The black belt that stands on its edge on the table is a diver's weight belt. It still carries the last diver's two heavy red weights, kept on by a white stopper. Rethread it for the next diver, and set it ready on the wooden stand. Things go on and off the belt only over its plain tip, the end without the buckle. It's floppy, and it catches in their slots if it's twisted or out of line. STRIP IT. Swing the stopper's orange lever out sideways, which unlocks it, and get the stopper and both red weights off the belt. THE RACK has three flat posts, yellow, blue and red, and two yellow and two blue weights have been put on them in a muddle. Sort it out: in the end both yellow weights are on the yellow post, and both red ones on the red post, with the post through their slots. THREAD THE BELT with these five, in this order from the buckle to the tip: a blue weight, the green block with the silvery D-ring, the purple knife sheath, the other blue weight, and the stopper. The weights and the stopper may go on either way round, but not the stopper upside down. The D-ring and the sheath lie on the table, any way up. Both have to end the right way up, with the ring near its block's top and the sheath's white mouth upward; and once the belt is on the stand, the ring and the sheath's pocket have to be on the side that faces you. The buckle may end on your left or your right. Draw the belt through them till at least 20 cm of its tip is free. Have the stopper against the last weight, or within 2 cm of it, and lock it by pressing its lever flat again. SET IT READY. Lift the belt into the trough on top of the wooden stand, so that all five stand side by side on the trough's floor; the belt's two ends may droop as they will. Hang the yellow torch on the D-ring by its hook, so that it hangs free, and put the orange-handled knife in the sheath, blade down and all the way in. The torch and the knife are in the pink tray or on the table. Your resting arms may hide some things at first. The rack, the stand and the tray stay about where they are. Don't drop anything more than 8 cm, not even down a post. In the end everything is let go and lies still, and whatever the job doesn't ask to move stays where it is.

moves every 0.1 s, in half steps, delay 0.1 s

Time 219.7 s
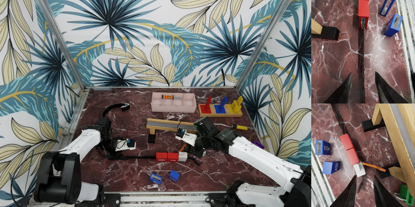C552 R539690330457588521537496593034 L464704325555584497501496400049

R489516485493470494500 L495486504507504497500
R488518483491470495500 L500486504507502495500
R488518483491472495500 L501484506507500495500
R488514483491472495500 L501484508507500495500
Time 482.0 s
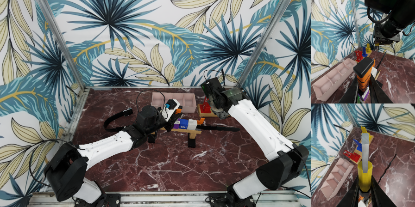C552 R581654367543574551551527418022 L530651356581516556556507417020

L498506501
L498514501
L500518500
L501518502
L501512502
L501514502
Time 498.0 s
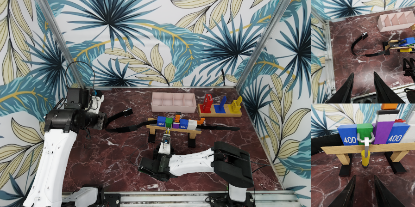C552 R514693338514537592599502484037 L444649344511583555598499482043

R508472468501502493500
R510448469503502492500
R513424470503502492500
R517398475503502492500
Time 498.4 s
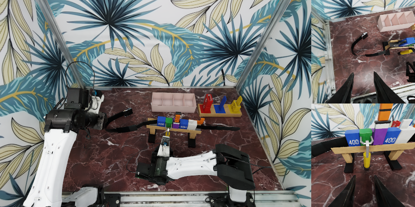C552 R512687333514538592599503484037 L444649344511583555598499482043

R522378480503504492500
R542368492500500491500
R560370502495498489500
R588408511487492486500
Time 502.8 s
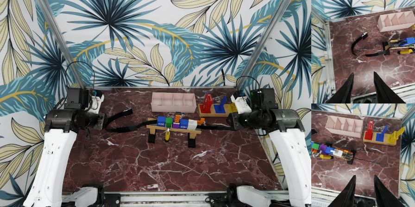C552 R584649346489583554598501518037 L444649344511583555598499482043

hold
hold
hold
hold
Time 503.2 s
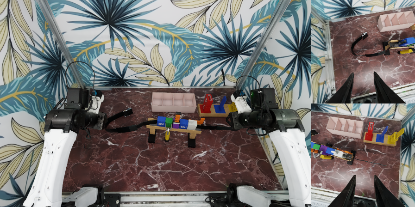C552 R584649346489583555598501518037 L444649344511583555598499482043

hold
hold
hold
hold
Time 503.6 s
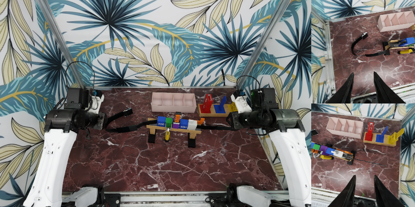C552 R584649346489583555598501518037 L444649344511583555598499482043

hold
hold
hold
hold
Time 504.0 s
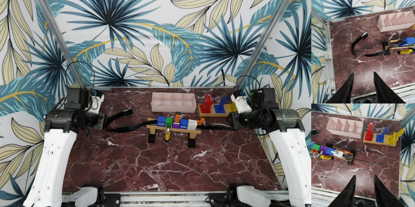C552 R584649346489583555598501518037 L444649344511583555598499482043

hold
hold
hold
hold
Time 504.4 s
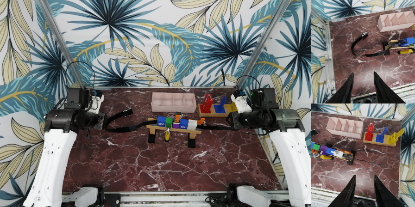C552 R584649346489583555598501518037 L444649344511583555598499482043

done
